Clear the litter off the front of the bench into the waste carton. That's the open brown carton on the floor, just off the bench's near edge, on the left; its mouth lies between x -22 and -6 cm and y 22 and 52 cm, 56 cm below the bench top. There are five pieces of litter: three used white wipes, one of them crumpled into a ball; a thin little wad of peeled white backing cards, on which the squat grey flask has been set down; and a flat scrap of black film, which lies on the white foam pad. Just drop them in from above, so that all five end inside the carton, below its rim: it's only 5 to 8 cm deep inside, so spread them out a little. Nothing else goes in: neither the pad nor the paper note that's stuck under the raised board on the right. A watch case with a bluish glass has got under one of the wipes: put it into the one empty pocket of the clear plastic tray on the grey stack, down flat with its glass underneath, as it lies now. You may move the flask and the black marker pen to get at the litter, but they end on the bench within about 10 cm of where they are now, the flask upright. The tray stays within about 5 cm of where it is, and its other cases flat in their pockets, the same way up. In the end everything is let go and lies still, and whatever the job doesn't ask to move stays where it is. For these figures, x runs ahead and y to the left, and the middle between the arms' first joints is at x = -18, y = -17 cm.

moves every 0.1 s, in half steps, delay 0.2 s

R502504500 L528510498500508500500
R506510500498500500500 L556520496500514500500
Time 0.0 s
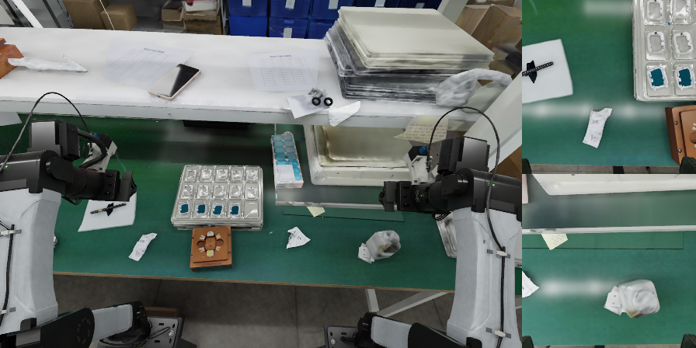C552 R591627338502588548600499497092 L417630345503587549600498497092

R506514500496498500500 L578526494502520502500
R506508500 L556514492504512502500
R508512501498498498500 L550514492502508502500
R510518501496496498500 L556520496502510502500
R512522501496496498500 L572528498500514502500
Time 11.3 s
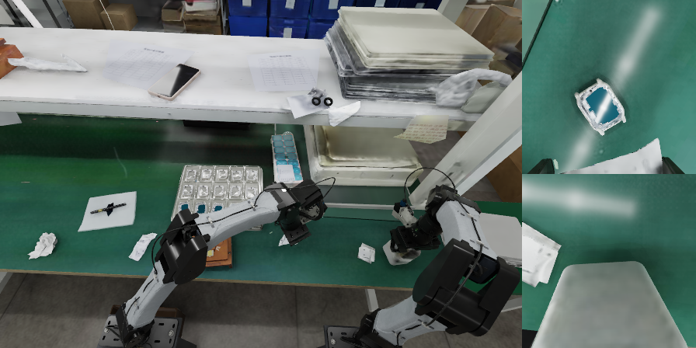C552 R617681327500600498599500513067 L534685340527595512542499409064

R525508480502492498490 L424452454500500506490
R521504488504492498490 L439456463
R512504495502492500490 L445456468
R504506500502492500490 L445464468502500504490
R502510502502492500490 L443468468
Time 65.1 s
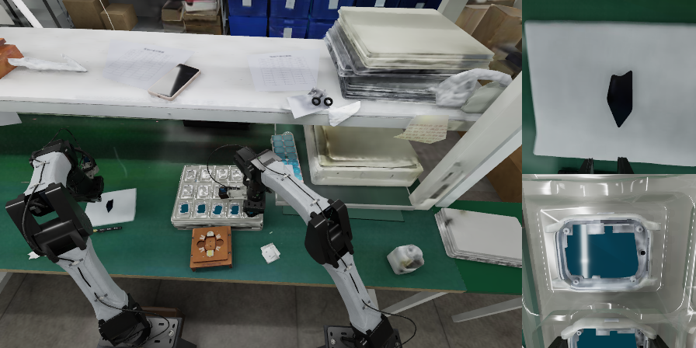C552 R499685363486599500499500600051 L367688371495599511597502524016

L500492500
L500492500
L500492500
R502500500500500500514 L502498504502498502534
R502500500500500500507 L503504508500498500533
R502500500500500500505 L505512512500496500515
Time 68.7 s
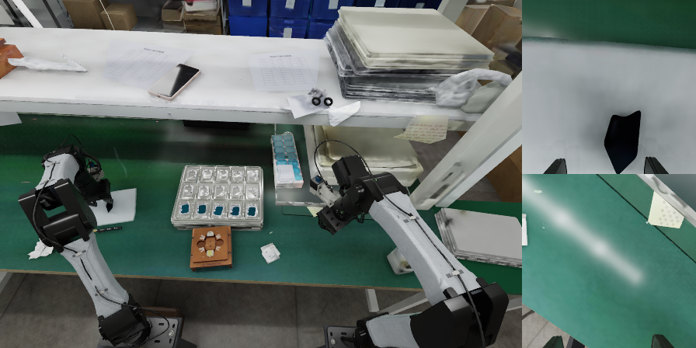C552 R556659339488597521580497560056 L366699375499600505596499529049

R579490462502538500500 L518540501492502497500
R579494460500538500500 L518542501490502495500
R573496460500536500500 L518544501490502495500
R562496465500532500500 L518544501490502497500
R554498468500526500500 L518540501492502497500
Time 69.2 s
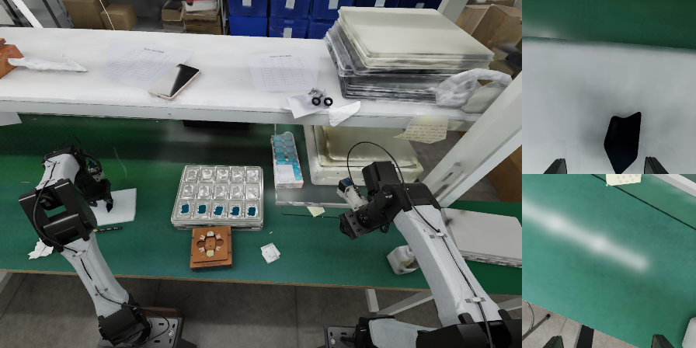C552 R570657333492597522592499539056 L366700375500600504596499529049

R548498470500524500500 L518538501492502497500
R538500471500520500500 L518538501492502497500
R530500474500516500500 L518538501492502497500
R526500476500514500500 L518538501492502497500
R524502476500514500500 L518540501492502497500
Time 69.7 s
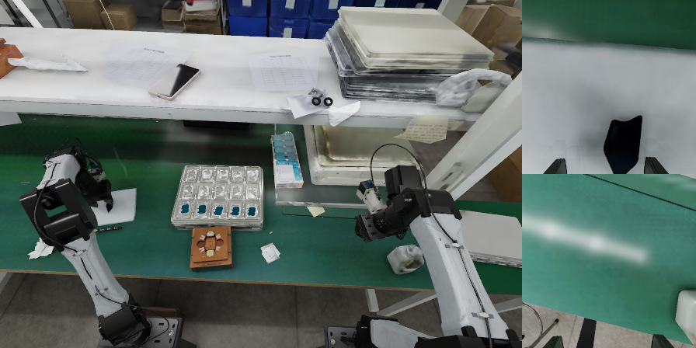C552 R579655330495597523597499525056 L366701375500600504596499529049

R517506483498508500500 L516536499492500497500
R507510487496506500500 L510524497494500498500
R501514492494502500500 L506520498
R503514492494502500500 L506518498
R503512492494504500500 L506518498
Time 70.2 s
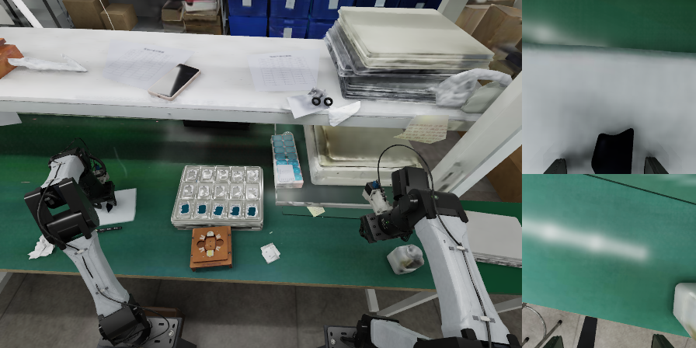C552 R581655329495597523598499521056 L368704375501600502596498528049

R505508490 L506518498
R505506490 L506518498
R505506492 L506518498
R505506492 L506518498
R505506492 L506518498
R505506492 L506518498
R505506492 L506518498
R503506492 L506518498
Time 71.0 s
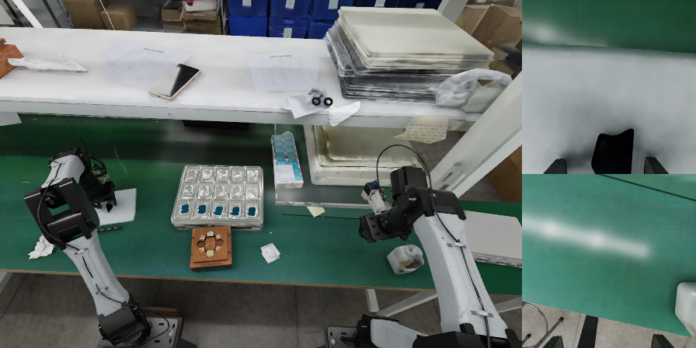C552 R581656329495598522598500521056 L368704375501600501596499528049

R503506492 L506518498
R503506492 L506518498
R503506492 L506518498
R503506492 L506518496496498496460
R503506492 L506518498496498496460
R504502494 L504518494496500498472
R504500496 L501518492496500498479
R504498496 L501518492496500498478
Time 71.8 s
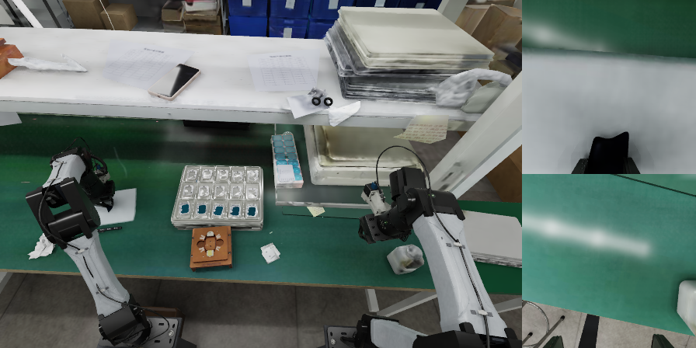C552 R581657328495598520598501521056 L368704376501600501596499528022

R504498496 L501518492496500498478
R504496498 L498470496504500502490
R504496498 L494422500513500507490
R504496498 L495388482519498511490
R504496498 L493352466523498514490
R504496498 L498360444523498514490
R504496498 L499394436519498511490
R504498498 L497440432511498507490
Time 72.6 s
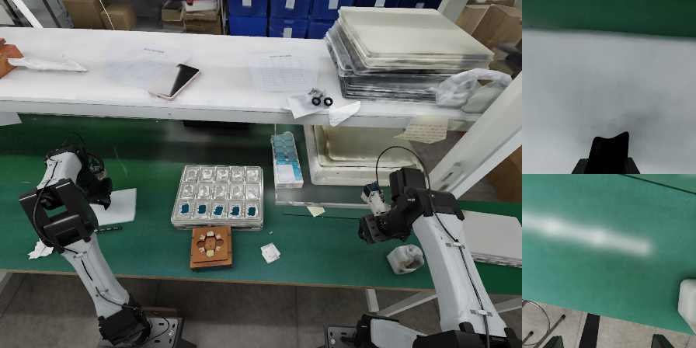C552 R581657328495598520598501520056 L369694374498600506596500528022

R502498500 L493464436506498504490
L494466446506500504490
L495458456510500505490
L493454466511500507490
L494462476508502505490
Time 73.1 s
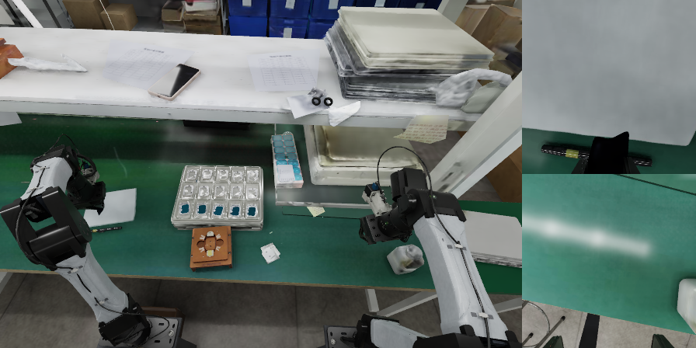C552 R581657328495598521598501520056 L371688364496599509596501530022

L495472486506502504490
L497480490
L499484492502502502490
L501488492
L499486490
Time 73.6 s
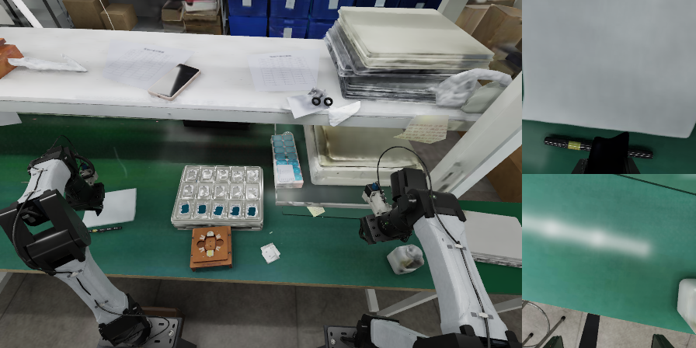C552 R581657328495598521598501520056 L371687363495599511596501529022

L497486488
L499486488
L499486488
L499486488
L497486488
L499486488
L497486490
L497486490
L497486490
L497486490
L497486490
L498484494
L498482496
L498482498
L498486498
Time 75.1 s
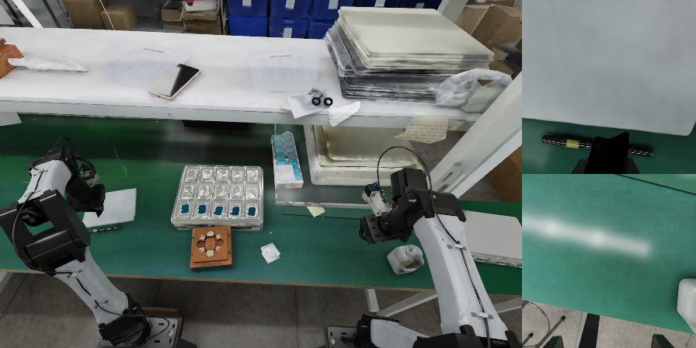C552 R581657328495598521598501520056 L372687362496599510596501529022

L498490498
L498490498
L498490498
L498490498
L498490498
L498490498
L498492498
L498496498
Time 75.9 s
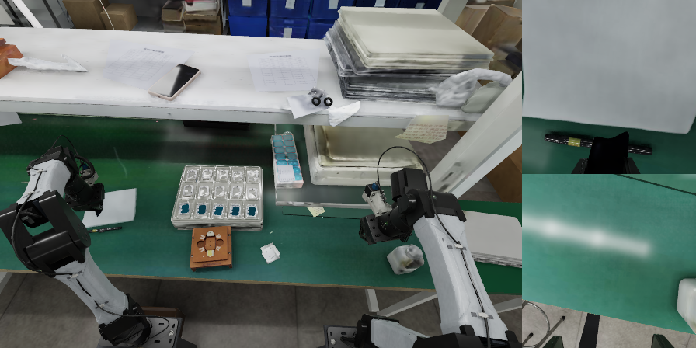C552 R581657328495598521598501520056 L372686362495599511596502528022

hold
hold
L497496488500498498490
L493488460498492498490
L488476419498484498490
L487466379498474496490
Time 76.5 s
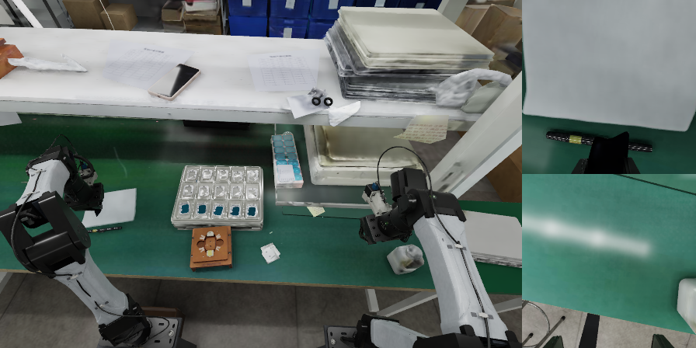C552 R581657328495598521598501520056 L372685361495599511596502529022

L495462350498468496490
L509468333498462496490
L529480327498460494490
L545496332498460494490
L559510347497460492490
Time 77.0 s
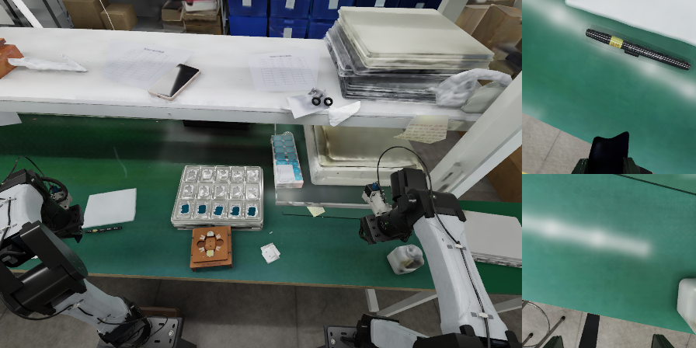C552 R581657328495598521598501520056 L372677332495600508588501548022

L566520369497462492490
L564528395497466492490
L554528424499472492490
L537524455499480492490
L519516481500488494490
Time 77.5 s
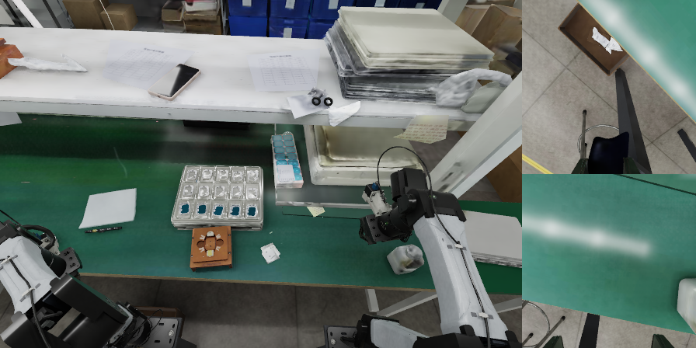C552 R581657328495598521598501520056 L384678302495600505573500568022

L508510495500494494490
L504508500500494494490
L502508500500496494490
L502508500500496494490
L502508500500496494490
L504508502500496494490
L504508502500496494490
L504508502500496494490
L504508502500496494490
L504508502500496494490
L502506502
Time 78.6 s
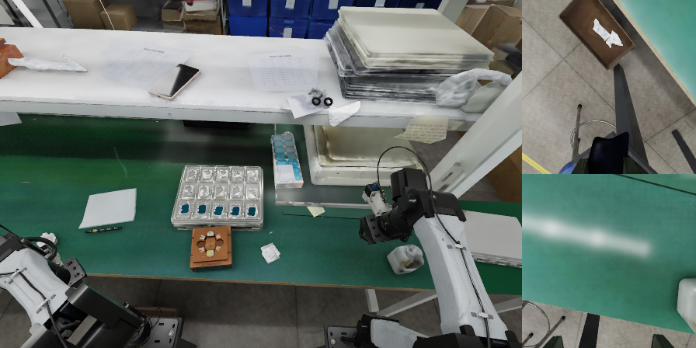C552 R581657328495598521598501520056 L387680298495600505569500572022

L502506502
L502506502
L502504500
L502504500
L502504502
L502504502
L502504502
L502504502
L502504502
L500504500
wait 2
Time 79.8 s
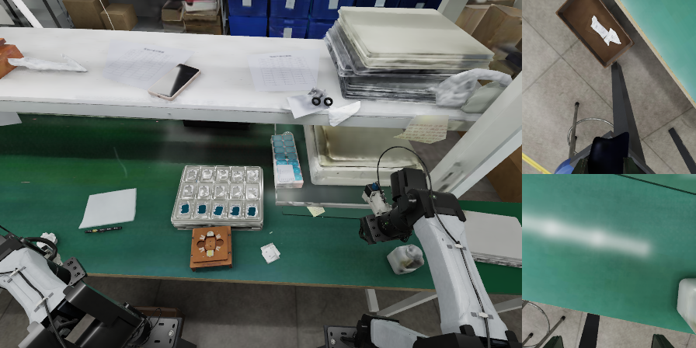C552 R581657328495598521598501520056 L387680298497600504568499573022

hold
hold
L500500500500500500540
L500500500500502500540
L500500500500502500540
L500500500500502500528
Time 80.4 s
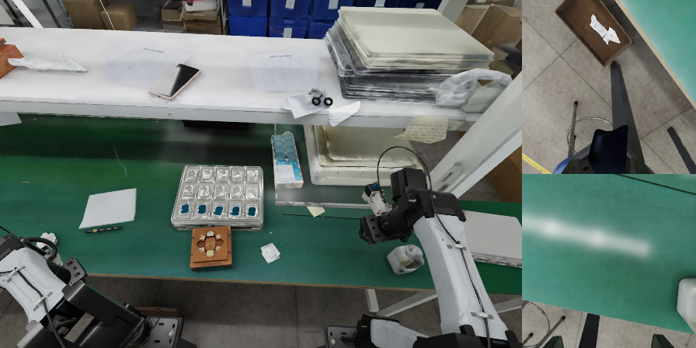C552 R581657328495598521598501520056 L387680298497600504568499574046

L500500500500500500521
L500500500500500500507
hold
hold
hold
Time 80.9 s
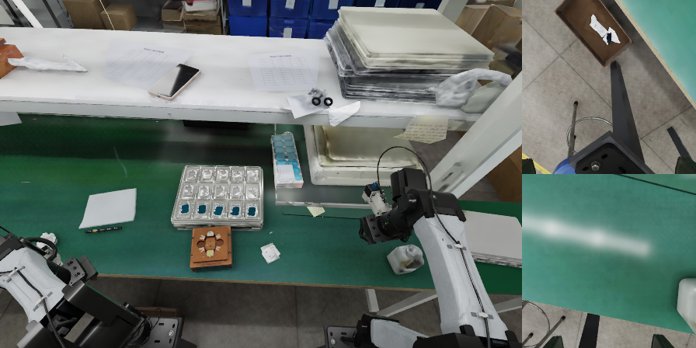C552 R581657328495598521598501520056 L387680298497600504568499574087

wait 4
L500500502
L499498510500506500500
L498496524500512500500
L499490540502520502500
L496482558502528506500
L494472575507534508500
L497468591507538510500
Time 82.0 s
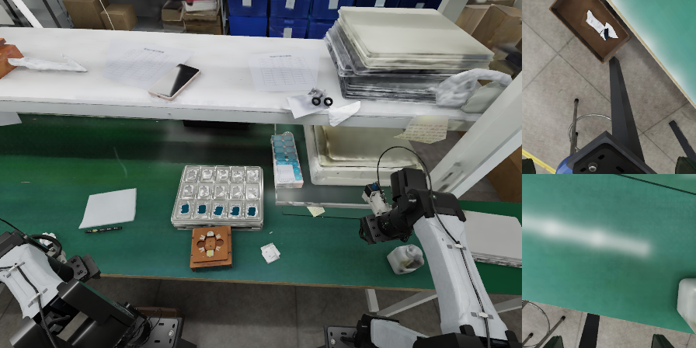C552 R581657328495598521598501520056 L389682300501600503572498569087

L506468602509542509500
L517468615511546511500
L532468624511548509500
L548468629511552509500
L568470633513554507500
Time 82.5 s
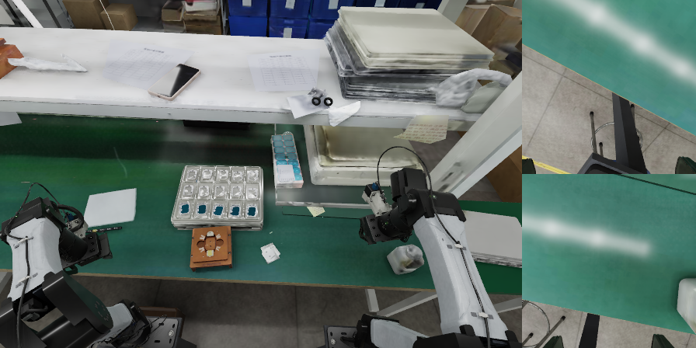C552 R581657328495598521598501520056 L392679317500600504590498544087

L588470634515556507500
L610472630514558505500
L632474622514558505500
L651476611514558503500
L668478595514558501500
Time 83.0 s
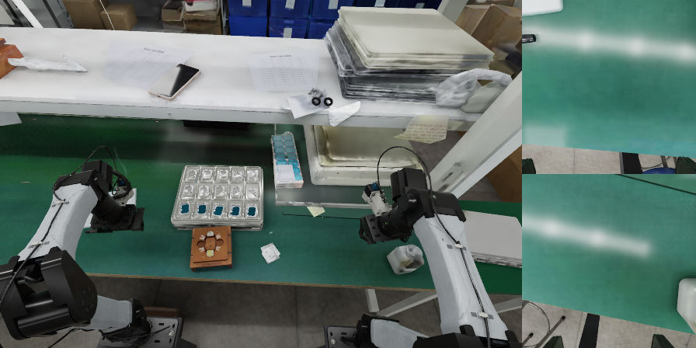C552 R581657328495598521598501520056 L411676340501600508600499502087

L683482578514558501500
L695484557514558499500
L703486535514558497500
L704488515514556497500
L702490495514552495500
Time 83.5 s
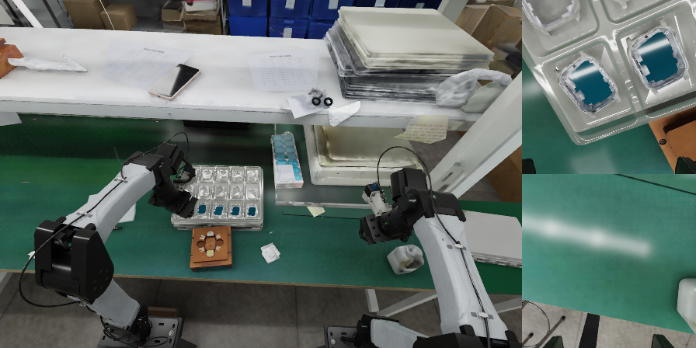C552 R581657328495598521598501520056 L447676354506599510591499457087

L697492477512550495500
L685492460512546493500
L671494451510542493500
L656494442510538493500
L638494441510534493500
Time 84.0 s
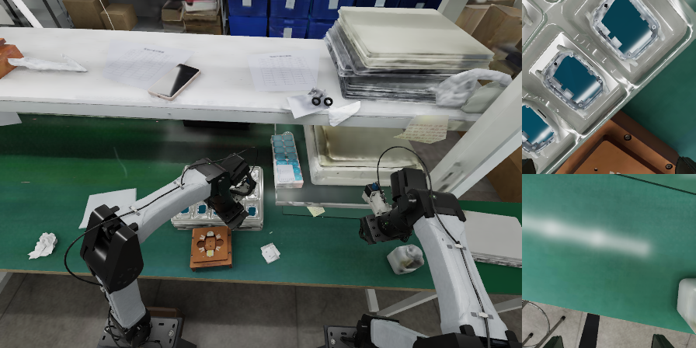C552 R581657328495598521598501520056 L486677347512599510567499426087

L620492443510530493500
L599490450508524493500
L577490464508518493500
L557488480508510493500
L538488493508504493500
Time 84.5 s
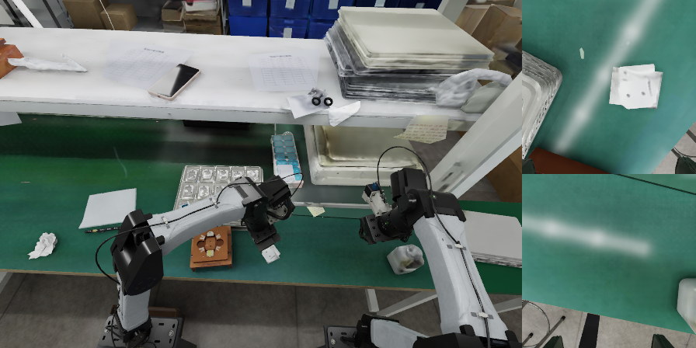C552 R581657328495598521598501520056 L509679333516598508547499412087

L528486502508502493500
L524486504508502493500
L522486502506502496500
L522486502506502496500
L522486502506502496500
